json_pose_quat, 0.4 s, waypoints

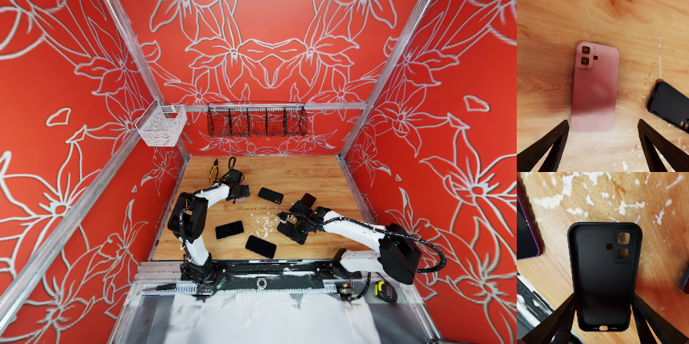R 161 -132 42, 12 19 -97, 85 -53 0, 74. L 385 161 50, 42 -16 -89, 9 -97 21, 92. Camera -142 51 867, 65 0 -76, -1 -100 -1
{"right": {"position": [0.161, -0.132, 0.042], "rotation": [0.055, -0.868, -0.484, -0.098], "gripper": 0.074}, "left": {"position": [0.385, 0.161, 0.050], "rotation": [0.095, 0.970, 0.067, 0.212], "gripper": 0.092}}

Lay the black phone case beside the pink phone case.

{"right": {"position": [0.199, -0.095, 0.111], "rotation": [0.243, -0.918, -0.229, -0.213], "gripper": 0.063}, "left": {"position": [0.361, 0.117, 0.111], "rotation": [0.406, 0.871, 0.175, 0.216], "gripper": 0.094}}
